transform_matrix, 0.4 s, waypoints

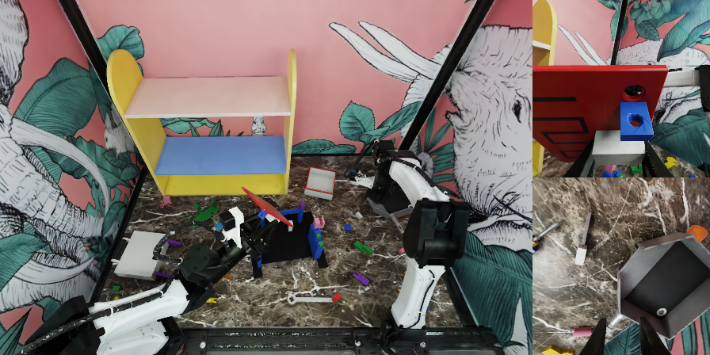R 425 -358 114, 16 -21 -97, 75 -61 25, 28. L 225 31 311, 60 -75 29, -80 -56 21, 38. Camera -112 36 878, 64 0 -77, -1 -100 0
right matrix: 0.639 0.753 0.156 0.425 0.767 -0.607 -0.209 -0.358 -0.063 0.253 -0.965 0.114; gripper: 0.028
left matrix: -0.004 -0.801 0.599 0.225 0.353 -0.561 -0.748 0.031 0.935 0.208 0.285 0.311; gripper: 0.038

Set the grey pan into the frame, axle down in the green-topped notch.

right matrix: 0.635 0.770 0.062 0.415 0.762 -0.611 -0.213 -0.375 -0.126 0.182 -0.975 0.091; gripper: 0.029
left matrix: -0.005 -0.802 0.598 0.225 0.354 -0.560 -0.749 0.031 0.935 0.208 0.287 0.310; gripper: 0.000
